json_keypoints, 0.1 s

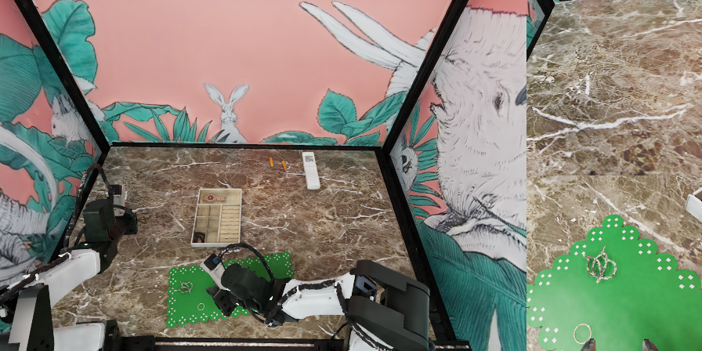R 150 63 79, 32 71 -63, 83 -54 -18, 28. L 358 351 118, 82 17 -55, 13 -99 -12, 24. Camera -111 -60 884, 63 -1 -78, 1 -100 2
{"right": {"points": [110.6, -21.7, 154.0, 129.5, 76.4, 83.2, 169.5, 50.5, 74.5]}, "left": {"points": [259.4, 331.1, 183.2, 360.6, 329.7, 115.1, 355.1, 373.2, 120.3]}}

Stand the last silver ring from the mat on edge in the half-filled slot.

{"right": {"points": [75.6, -25.8, 157.2, 101.1, 87.0, 116.8, 144.2, 64.8, 111.6]}, "left": {"points": [259.5, 331.2, 183.3, 360.7, 329.8, 115.1, 355.2, 373.1, 120.3]}}
